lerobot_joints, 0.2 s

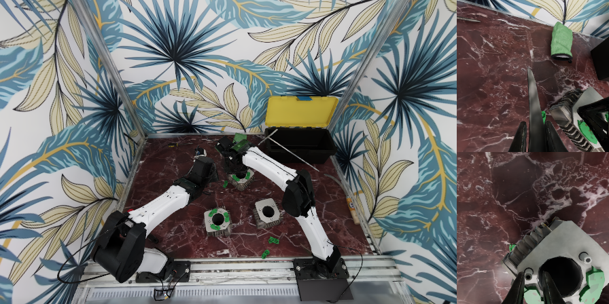R joints 44 134 128 -71 14 47, 393 18 115, 30 -2 -95, -8 -100 -1, 19. L joints -30 81 51 -8 -14 -33, 371 133 163, 76 -18 -62, 1 -95 30, 17. Camera -102 69 880, 62 -2 -78, -2 -100 1
{"right_j1.pos": 43.5, "right_j2.pos": 134.1, "right_j3.pos": 128.3, "right_j4.pos": -70.8, "right_j5.pos": 14.1, "right_j6.pos": 46.5, "right_grip.pos": 21, "left_j1.pos": -29.8, "left_j2.pos": 81.1, "left_j3.pos": 50.6, "left_j4.pos": -7.7, "left_j5.pos": -13.6, "left_j6.pos": -32.7, "left_grip.pos": 18}

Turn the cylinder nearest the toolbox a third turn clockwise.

{"right_j1.pos": 43.4, "right_j2.pos": 135.3, "right_j3.pos": 129.4, "right_j4.pos": -71.1, "right_j5.pos": 15.9, "right_j6.pos": 47.1, "right_grip.pos": 21, "left_j1.pos": -29.8, "left_j2.pos": 81.1, "left_j3.pos": 50.6, "left_j4.pos": -7.7, "left_j5.pos": -13.6, "left_j6.pos": -32.7, "left_grip.pos": 0}
